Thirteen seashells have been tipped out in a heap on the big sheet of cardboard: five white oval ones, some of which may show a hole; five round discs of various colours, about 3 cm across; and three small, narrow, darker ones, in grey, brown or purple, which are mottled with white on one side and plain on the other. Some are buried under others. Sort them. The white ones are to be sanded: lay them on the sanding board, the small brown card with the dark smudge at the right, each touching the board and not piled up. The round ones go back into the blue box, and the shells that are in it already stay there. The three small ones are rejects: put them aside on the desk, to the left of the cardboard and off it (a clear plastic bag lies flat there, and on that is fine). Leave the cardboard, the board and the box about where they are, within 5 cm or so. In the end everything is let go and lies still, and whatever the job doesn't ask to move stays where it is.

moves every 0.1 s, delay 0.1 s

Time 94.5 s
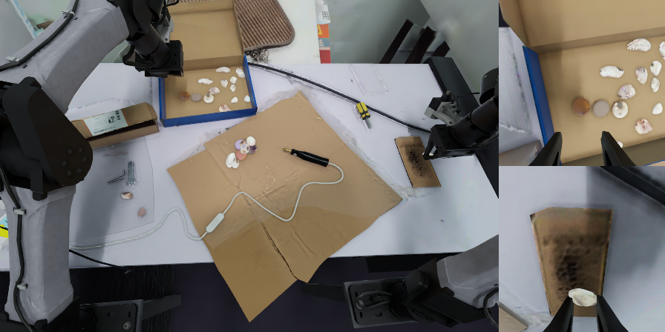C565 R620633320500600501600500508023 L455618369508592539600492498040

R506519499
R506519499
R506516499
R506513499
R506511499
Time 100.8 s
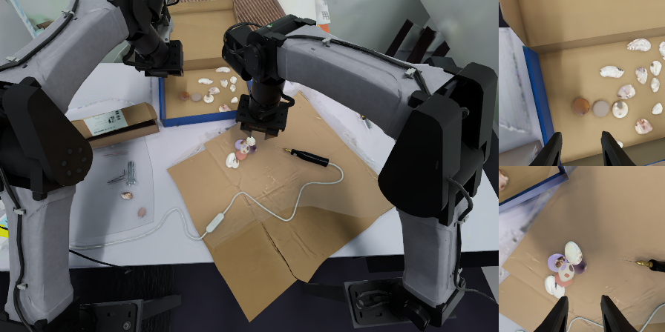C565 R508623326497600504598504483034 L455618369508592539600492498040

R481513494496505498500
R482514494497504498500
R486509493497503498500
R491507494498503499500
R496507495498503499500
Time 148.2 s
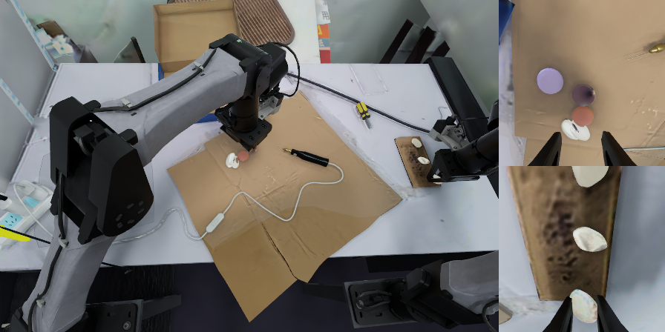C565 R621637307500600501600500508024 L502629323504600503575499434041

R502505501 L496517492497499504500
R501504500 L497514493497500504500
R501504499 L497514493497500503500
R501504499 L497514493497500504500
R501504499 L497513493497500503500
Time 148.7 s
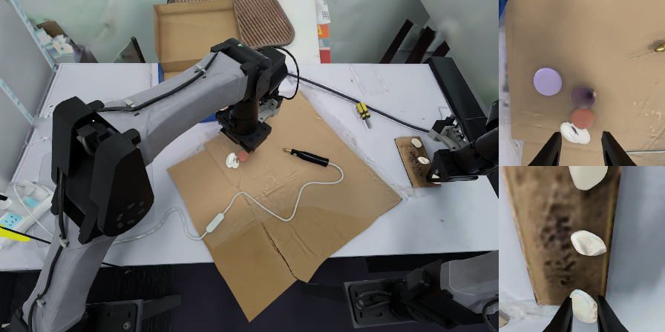C565 R621638307501600502600499508024 L501631322503600502575499434041

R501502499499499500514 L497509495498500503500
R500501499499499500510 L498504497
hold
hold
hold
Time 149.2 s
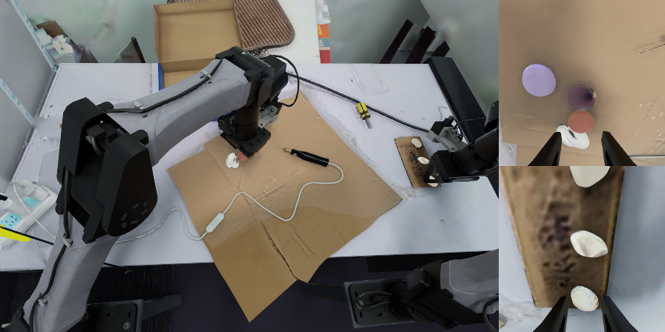C565 R621639307500600501600500509034 L501634321500600500575500434041

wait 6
R500488500 L499502500500507500506
R500476500 L498505499500514500506
R500465500 L497508499500520500500
R501456501 L497510499500524500500
R499451499 L499506502501519499500
R498448498 L501502504502513498500
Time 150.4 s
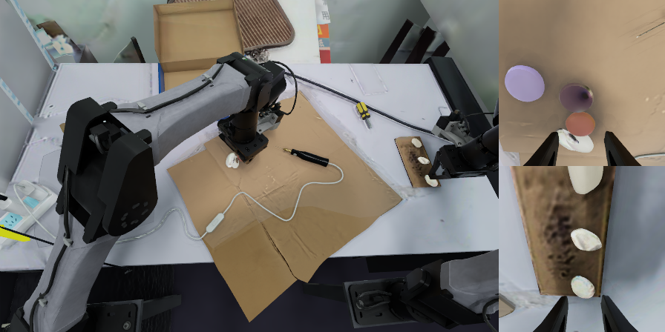C565 R622633308499600500600501509034 L500636320499600498564499423046

R497459496 L501500504502508498500
R496472495 L501500503502505498500
R495482494 L500499503502504498500
R496485495 L500498503502503498500
R498485498 L501500503502503498500
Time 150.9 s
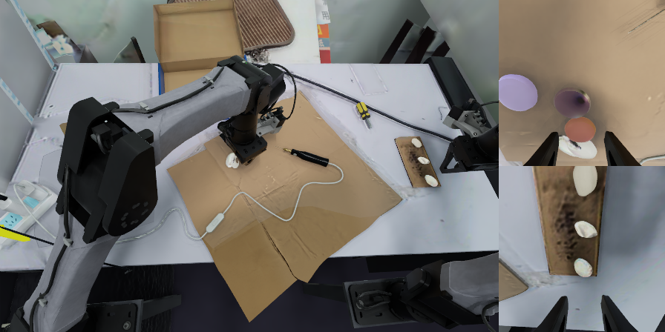C565 R622625308499600499600501509034 L500638320499600498558499419046

R499486500502501498500 L502502504502501498500
R500490502 L502504503
R500495501 L501506503
L500505502
L500505501
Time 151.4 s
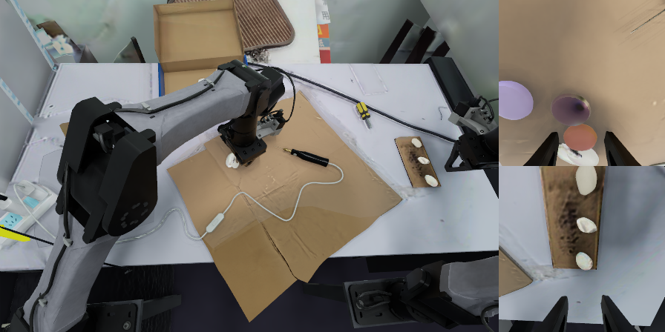C565 R621622307500600500600500509034 L500640320499600499557500418046

L500505501500500499495
L500505501500500499495
L499505502500500499495
L499505502500500500495
L499505501500499500495
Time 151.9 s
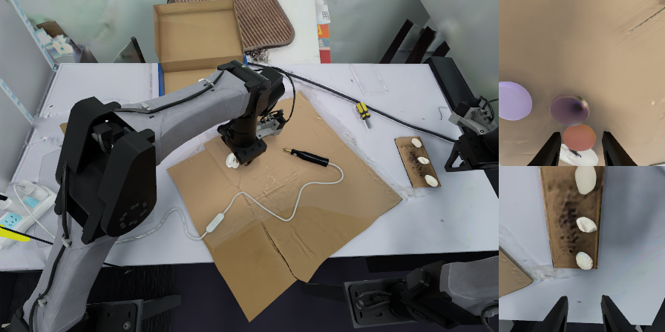C565 R621622307500600500600500508034 L500640320500600499556499417041

L500505501500499500495
L499505501500499500495
L499505501500499500495
L499505501500499500495
L499505501500499500495
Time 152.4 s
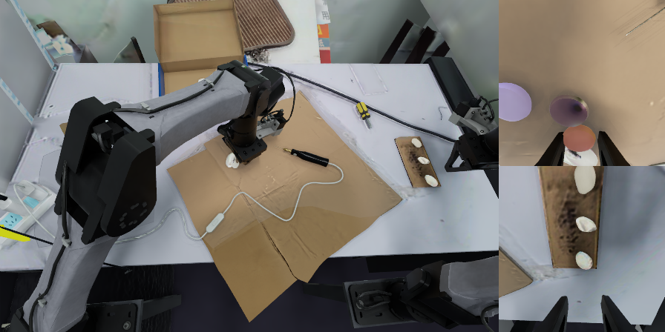C565 R621622307500600500600500508034 L500640320500600499556499417033

L499505501500499500495
L499505500501499500495
L499505500501499501495
L499505500500499501495
L498505501500499501495
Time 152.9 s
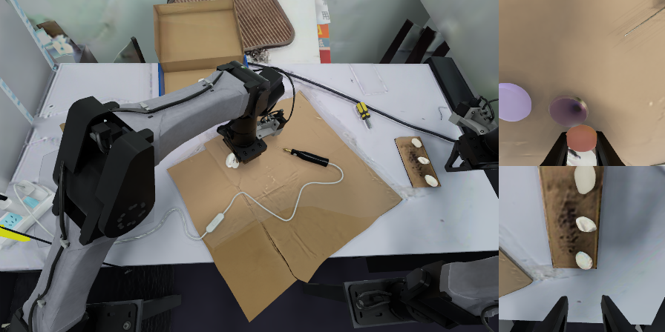C565 R621622307500600500600500508034 L500640320501600499556499417027

L498504501500499501508
L498499501
L499492501
L498478501
L499465502
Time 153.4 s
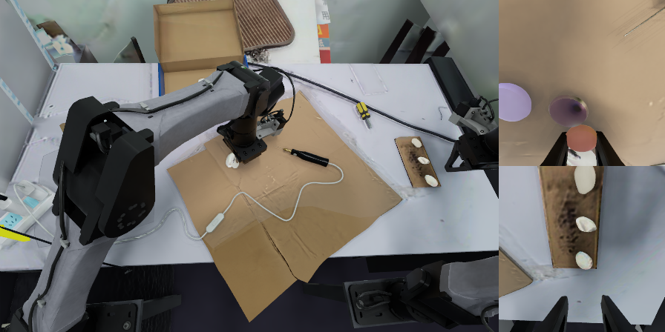C565 R621622307500600500600500508034 L500639320501600500556499417027

L499458501501499500500
L497466497
L492471496
L490470498498500501500
L491469502
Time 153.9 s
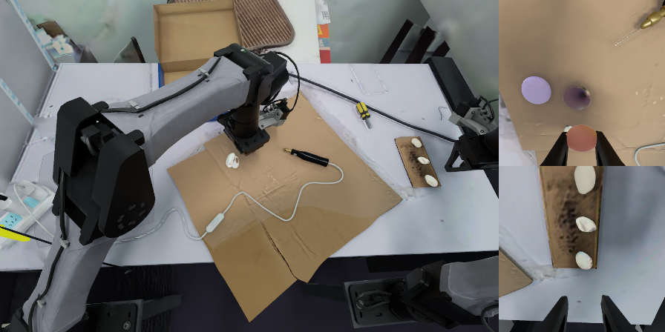C565 R621621307500600500600500508034 L501631322502600503556501417027

L489474501499500500500
L489478500
L490481498
L492479499
L492479500
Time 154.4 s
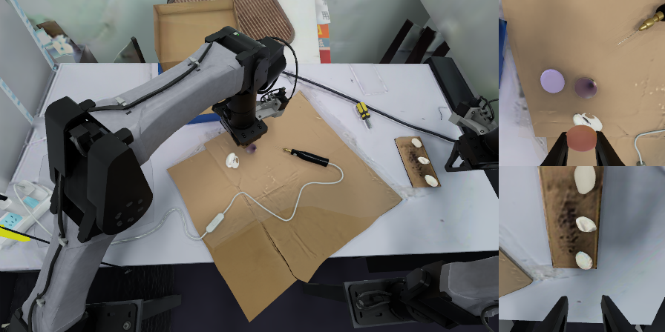C565 R621621307500600500600500508034 L500626324502600503557502418027

L491481500499500500500
L491485499
L493488497
L495488497
L496489497
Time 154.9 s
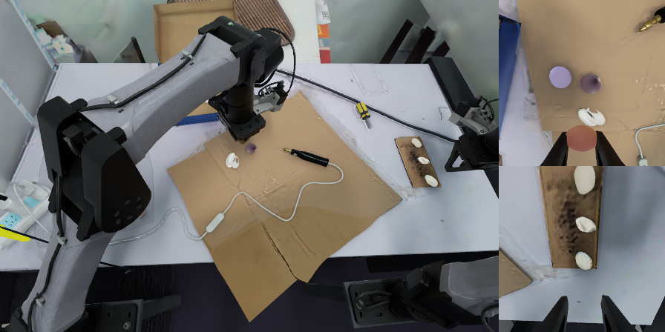C565 R621621307500600500600500508034 L499623325502600504557502418027

L496489497
L496490497
L496491497
L497495497
L498497498
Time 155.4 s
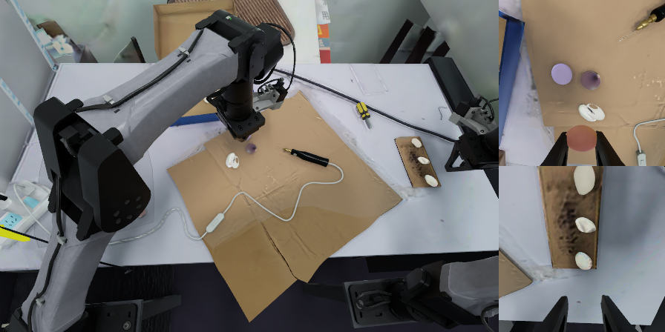C565 R621621307500600500600500508034 L498621325502600504557502418027

L500498499
L501498500
hold
hold
L491499512502497499500
L481498523503493498500
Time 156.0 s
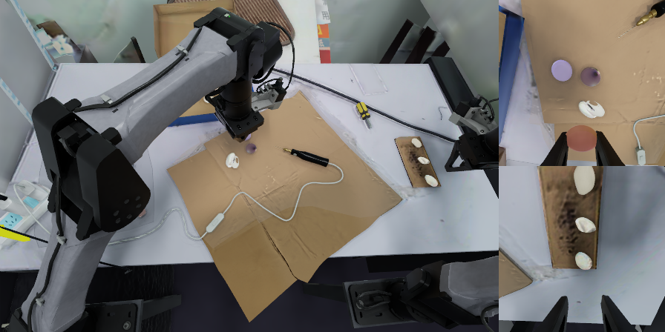C565 R621621307500600500600500508034 L497620324502600503557502418027

L475497532505491498500
L473497538507490497500
L476497539509490496500
L480500538509491496500
L481500540511491495500
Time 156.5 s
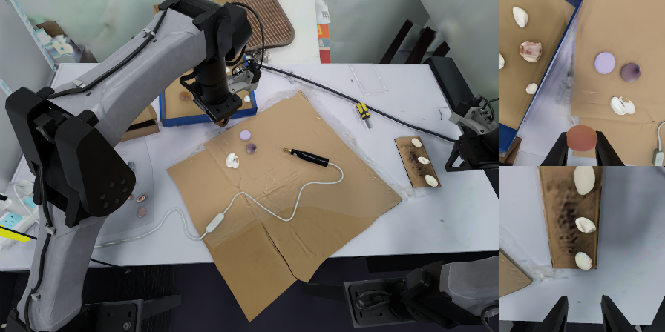C565 R621621307500600500600500508034 L485619334503600506567503425027

L480499543512491494500
L480499543513491494500
L479499543513490494500
L479499543512490494500
L481497542512490494500
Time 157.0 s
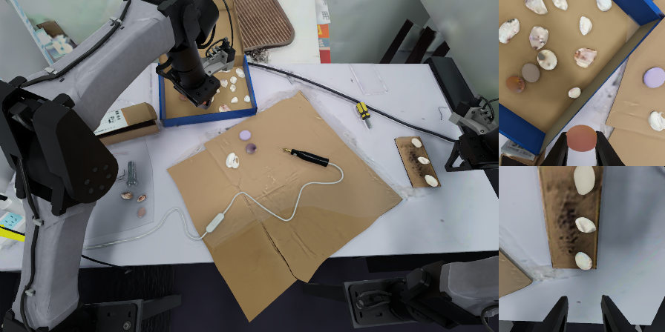C565 R621621307500600500600500508034 L474619348506598517575506435027

R485501502500496500513 L485506538510490495500
R470501503500492500513 L489518535508490495500
R457501503500489501508 L492529532506490495500
R465500502500492501500 L496527526505492496500
R467500502500494500500 L500532519503492496500
